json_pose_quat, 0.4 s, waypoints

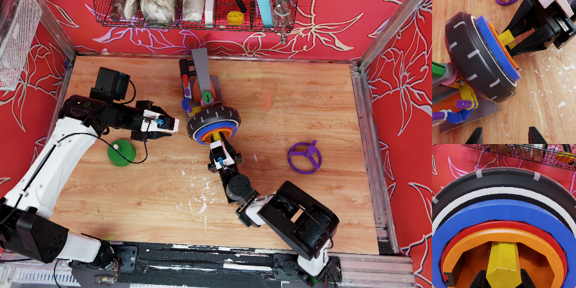R 348 -24 136, 94 34 4, 32 -92 22, 29. L 342 112 221, 19 -68 -71, -93 11 -35, 37. Camera 24 -38 890, 38 2 -93, 5 -100 -1
{"right": {"position": [0.348, -0.024, 0.136], "rotation": [0.046, -0.664, -0.194, -0.721], "gripper": 0.029}, "left": {"position": [0.342, 0.112, 0.221], "rotation": [0.144, 0.566, -0.730, 0.355], "gripper": 0.037}}

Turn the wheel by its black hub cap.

{"right": {"position": [0.349, -0.025, 0.135], "rotation": [-0.288, -0.505, -0.474, -0.661], "gripper": 0.025}, "left": {"rotation": [0.144, 0.566, -0.730, 0.354]}}
